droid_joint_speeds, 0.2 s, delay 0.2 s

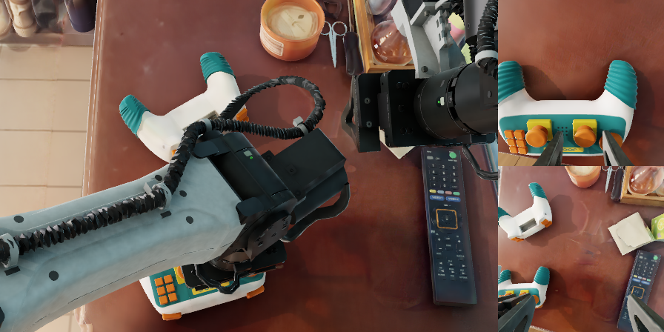R joints 2 76 73 -62 -11 -3, 302 -191 202, 40 20 -89, 15 -98 -15, 89. L joints -56 102 71 -57 -8 -70, 203 -25 64, 13 4 -99, 25 -97 -1, 37. Camera 3 0 703, 44 -8 -89, -4 -100 7

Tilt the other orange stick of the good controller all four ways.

[0.00, 0.00, 0.00, 0.00, 0.00, 0.00, 0.05, 0.00, 0.00, 0.00, 0.00, 0.00, 0.00, 0.71]
